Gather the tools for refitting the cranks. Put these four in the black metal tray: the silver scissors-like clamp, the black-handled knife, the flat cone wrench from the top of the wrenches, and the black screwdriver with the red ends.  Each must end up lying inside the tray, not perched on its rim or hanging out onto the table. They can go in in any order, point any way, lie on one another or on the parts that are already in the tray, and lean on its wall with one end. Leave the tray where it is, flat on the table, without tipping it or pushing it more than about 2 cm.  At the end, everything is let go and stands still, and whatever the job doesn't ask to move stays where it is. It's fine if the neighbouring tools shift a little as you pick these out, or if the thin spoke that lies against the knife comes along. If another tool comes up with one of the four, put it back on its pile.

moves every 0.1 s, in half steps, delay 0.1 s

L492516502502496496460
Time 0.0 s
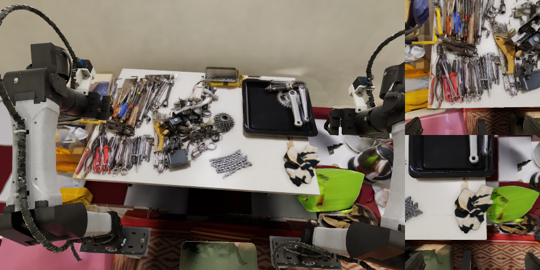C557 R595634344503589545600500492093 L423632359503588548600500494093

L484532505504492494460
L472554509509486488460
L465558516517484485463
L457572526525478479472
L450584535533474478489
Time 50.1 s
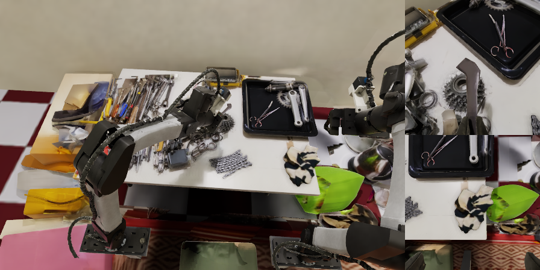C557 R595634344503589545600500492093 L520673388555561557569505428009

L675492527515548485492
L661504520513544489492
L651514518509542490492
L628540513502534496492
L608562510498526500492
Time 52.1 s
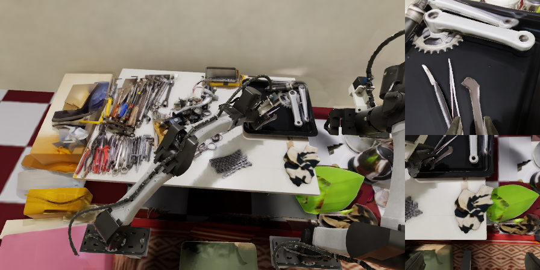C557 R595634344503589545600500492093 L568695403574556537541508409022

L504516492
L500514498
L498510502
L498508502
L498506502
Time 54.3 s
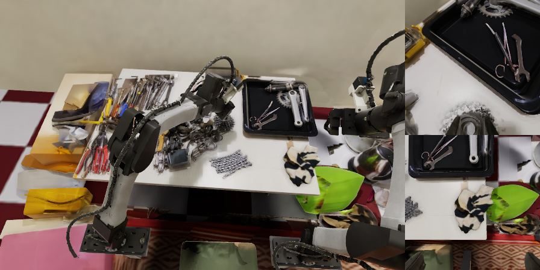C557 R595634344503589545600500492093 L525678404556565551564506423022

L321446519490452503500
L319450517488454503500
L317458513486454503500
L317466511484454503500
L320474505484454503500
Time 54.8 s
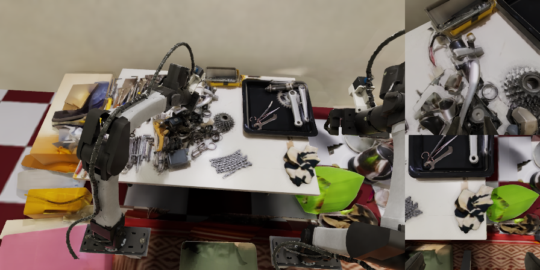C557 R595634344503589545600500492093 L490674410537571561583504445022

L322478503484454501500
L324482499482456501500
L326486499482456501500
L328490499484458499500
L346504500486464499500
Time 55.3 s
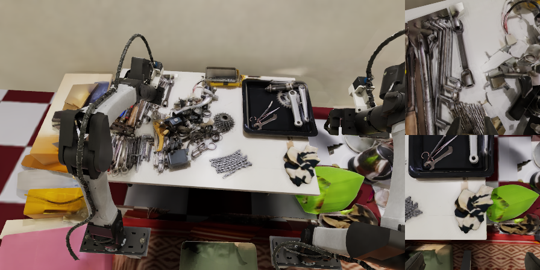C557 R595634344503589545600500492093 L453676414517578560596502471022

L364522503488468497500
L396546501490478497500
L420566498490484497500
L444566497492490500500
L458560498496494500500
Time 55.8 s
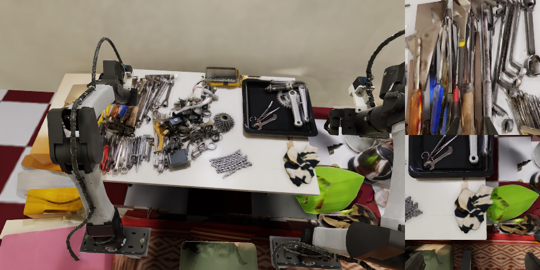C557 R595634344503589545600500492093 L427685415505583556600501491022

L472542503
L476528503
L486510503
L494498504
L500492502
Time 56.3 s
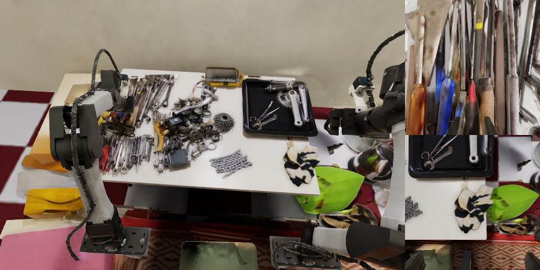C557 R595634344503589545600500492093 L422694415502584555600501493022

L500494498
L500496496
L500496496
L500496496
L500496496
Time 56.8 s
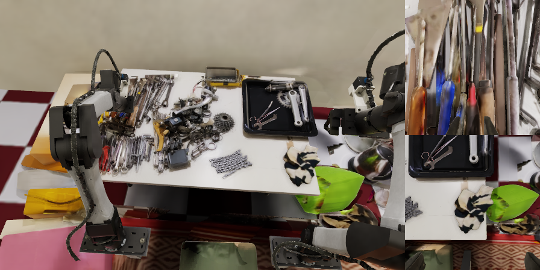C557 R595634344503589545600500492093 L422694415503583556600501493022

L500496496
L500496496
L500496496
L500496496
L500496498
L500496498
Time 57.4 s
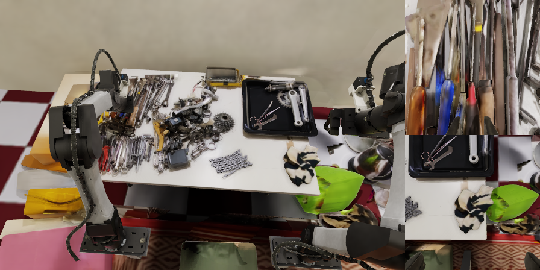C557 R595634344503589545600500492093 L422694415504583555600500492022

L500494500
L500494500
L500494500
L500494502
L500494502
L500494502
L498494502
L500494502
L500494502
L500494502
L500496502
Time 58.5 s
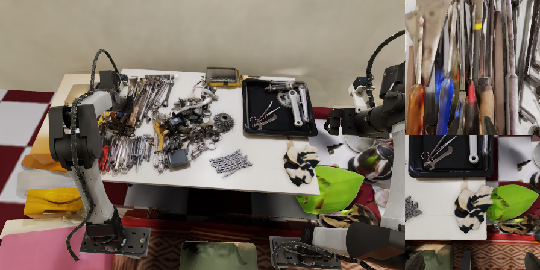C557 R595634344503589545600500492093 L422694415504583555600500492022

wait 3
L498504502
L498510504
L496514506
L496518508
L496524508
L498530506
L498532504
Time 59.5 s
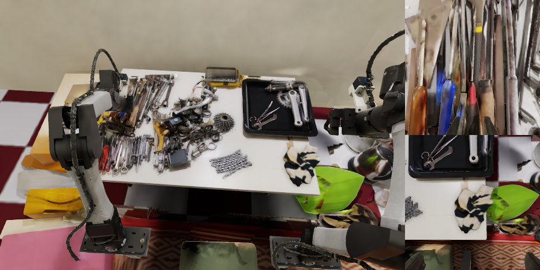C557 R595634344503589545600500492093 L422693415504583556600500493022

L498538498
L498540496
L496542494
L496542496
L496540496
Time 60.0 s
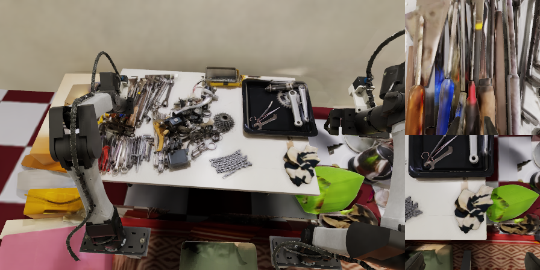C557 R595634344503589545600500492093 L422695415504583556600500493022

L498540496
L498540494
L498540494
L498538494
L498536496
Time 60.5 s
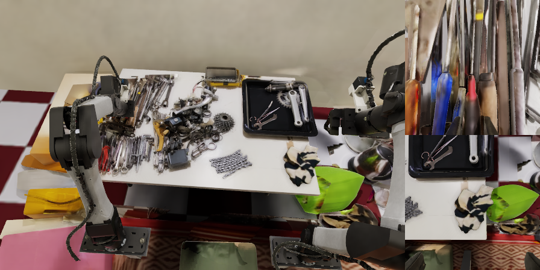C557 R595634344503589545600500492093 L422698413504583556600500493022

L498536496
L498536494
L498538492
L500500500500500500500
L500500500500500500500
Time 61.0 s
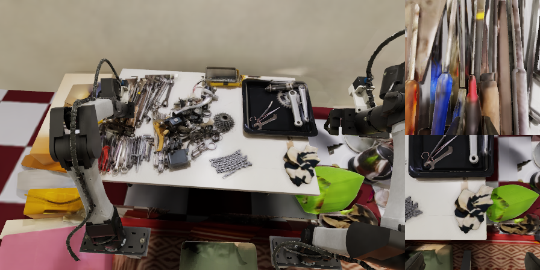C557 R595634344503589545600500492093 L422699413504581558600501493022

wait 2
L500506496
L500510494
L500510494498500500477
L500510494498500500477
L500508496500500500483
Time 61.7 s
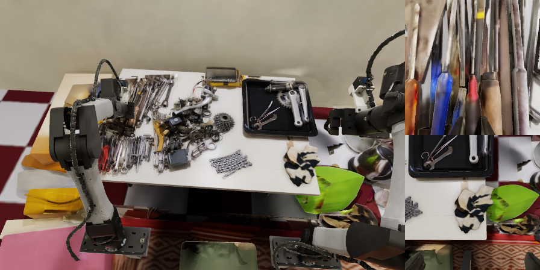C557 R595634344503589545600500492093 L422699413503581558600501493017

L500508496500500500483
L500508496500500500483
L500494496
L500482496
L500452496
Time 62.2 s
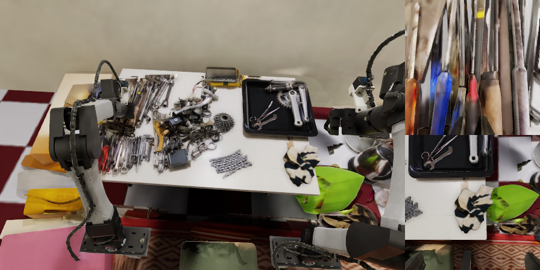C557 R595634344503589545600500492093 L422699413503581559600501493017

L500426498
L500430506
L499448510
L500476506
L500496500
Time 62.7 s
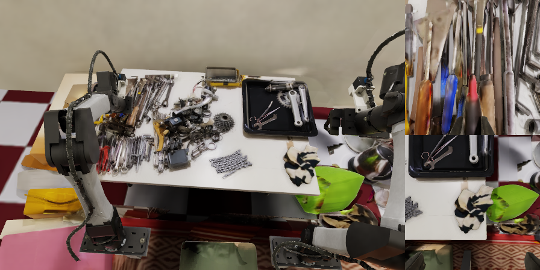C557 R595634344503589545600500492093 L422690412503581559600501493017

L500494504
L500492506
L500492508
L500492508
L500496506
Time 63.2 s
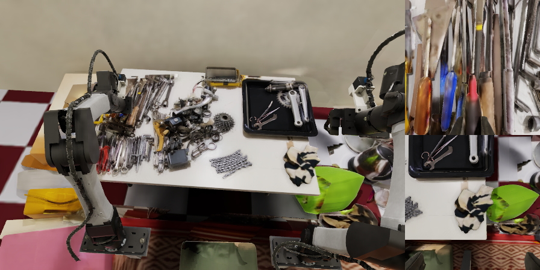C557 R595634344503589545600500492093 L422690412503582558600501493017

hold
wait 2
L508488500
L516472501
L528446499500502498490
L538426498
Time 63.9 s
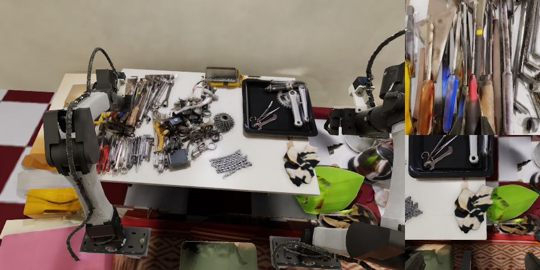C557 R595634344503589545600500492093 L422688413504581558600501493017

L567408491502506498490
L587398486504508496490
L619418478504510494490
L640440473504510492490
L654470468505510490490
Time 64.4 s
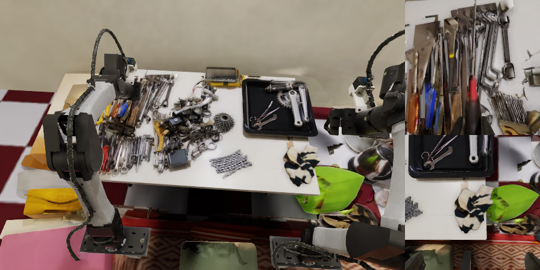C557 R595634344503589545600500492093 L438671414510578562599499486017

L658486470505508490490
L654492472507506490490
L651494476509504490490
L649496480511504489490
L651500484513504489490
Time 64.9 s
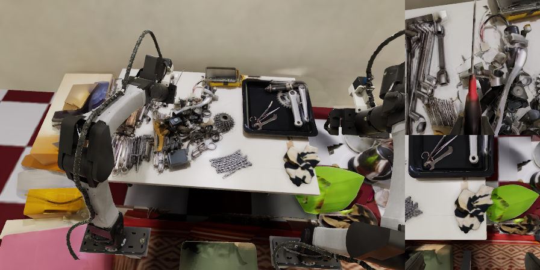C557 R595634344503589545600500492093 L472667407522576562596494473017

L653506490513504487490
L656516496511504489490
L658518498511504487490
L658516498511504487490
L658516496513504487490
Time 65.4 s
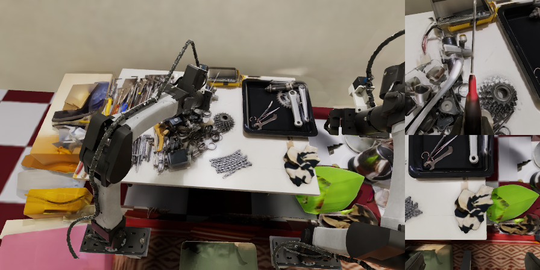C557 R595634344503589545600500492093 L505668402533570563593489464017

L658518496513504487490
L654522496511502487490
L650526496509502486490
L638534505509502488490
L626544512507502490490
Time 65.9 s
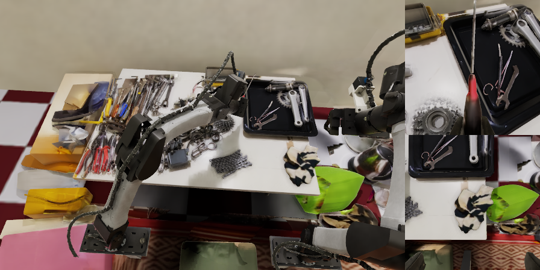C557 R595634344503589545600500492093 L537671399543564564588484456017

L597564529504500494490
L574580542500500498490
L546594542
L532600538494500506490
L519600523492500508490
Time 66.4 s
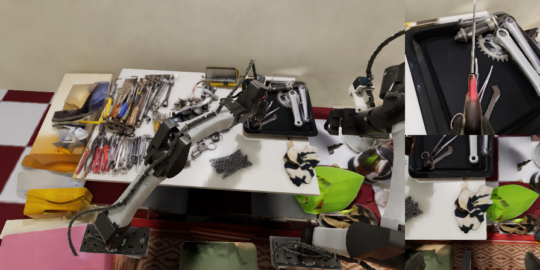C557 R595634344503589545600500492093 L556680405548559565586481453017

L511594517490500507490
L501586510490500507490
L500578508490500507490
L498568506492500506490
L500560504492500506490
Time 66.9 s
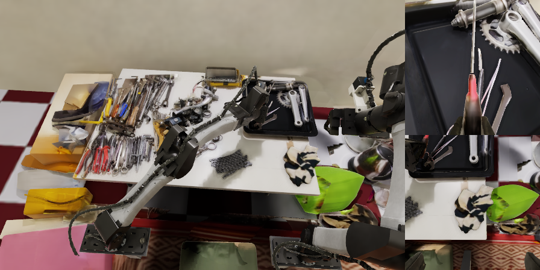C557 R595634344503589545600500492093 L559692408547562562586482453017

L498550502494500506516
L498542502496500504516
L494538500496500504515
L494538500496500504500
L494538500496500504500
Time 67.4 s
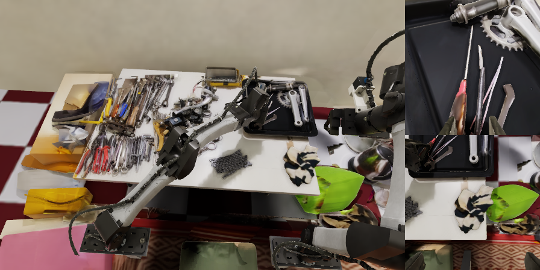C557 R595634344503589545600500492093 L560694409547563561586482453032

L492538500496498504500
L494536500496498504500
L496530500
L500518500
L500508500
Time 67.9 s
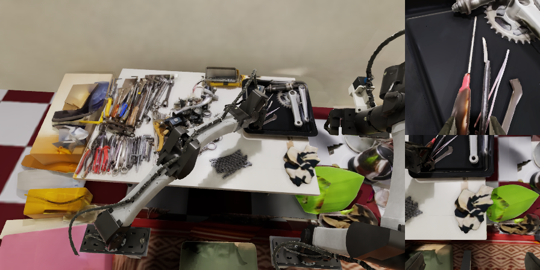C557 R595634344503589545600500492093 L559698409546565560587482453032

hold
hold
hold
L496486496
L494470494
L487444483502500500500
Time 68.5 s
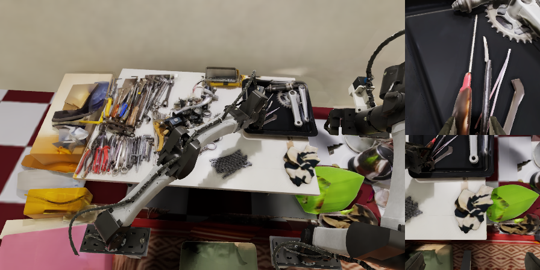C557 R595634344503589545600500492093 L559699409546565561587482453032

L481414475504500498500
L470386458
L466358454506500496500
L466346454510498493500
L472342453511500491500
